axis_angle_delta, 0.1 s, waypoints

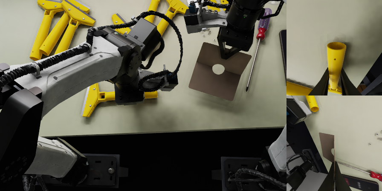R 269 -129 100, -35 16 -92, 89 -25 -38, 1. L 196 96 20, -4 1 -100, -99 -10 4, 25. Camera -4 -1 697, 27 10 -96, 3 -100 -9

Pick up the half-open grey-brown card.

right position: -0.5 -0.4 1.9; rotation: 0.15 -0.26 -0.95 5.4; gripper: 0.0
left position: 1.1 -1.4 -0.2; rotation: -0.40 -0.88 0.26 2.3; gripper: 0.0
